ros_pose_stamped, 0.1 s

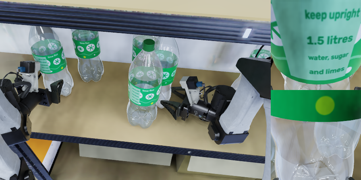R 375 -66 54, 47 88 -9, 88 -47 4, 70. L 362 352 91, 98 -12 -14, -12 -99 -2, 91. Camera -93 26 549, 70 4 -72, 9 -100 3
right_pose: {position: {x: 0.3751, y: -0.0657, z: 0.0539}, orientation: {x: -0.625, y: -0.393, z: -0.585, w: 0.335}}
right_gripper: {position: 0.0703}
left_pose: {position: {x: 0.3621, y: 0.3520, z: 0.0911}, orientation: {x: 0.753, y: -0.051, z: 0.656, w: 0.034}}
left_gripper: {position: 0.0914}

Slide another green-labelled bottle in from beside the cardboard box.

right_pose: {position: {x: 0.3675, y: -0.0522, z: 0.0538}, orientation: {x: -0.616, y: -0.406, z: -0.575, w: 0.354}}
left_pose: {position: {x: 0.3720, y: 0.3479, z: 0.0807}, orientation: {x: 0.758, y: -0.038, z: 0.650, w: 0.041}}
left_gripper: {position: 0.0922}
